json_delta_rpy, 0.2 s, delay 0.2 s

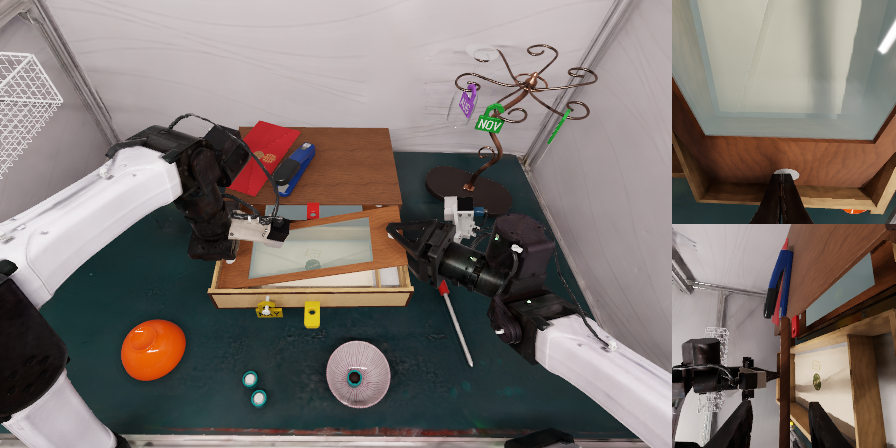R 320 -119 210, 59 78 -22, 1 -28 -96, 39. L 323 170 148, 5 -3 -100, -100 -2 -5, 0. Camera -20 -4 688, 61 -3 -79, 0 -100 3

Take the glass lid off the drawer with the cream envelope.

{"right": {"position": {"x": -0.3, "y": 0.0, "z": 0.1}, "rotation": {"roll": 0.2, "pitch": 0.0, "yaw": 0.1}, "grip": 0.00}}
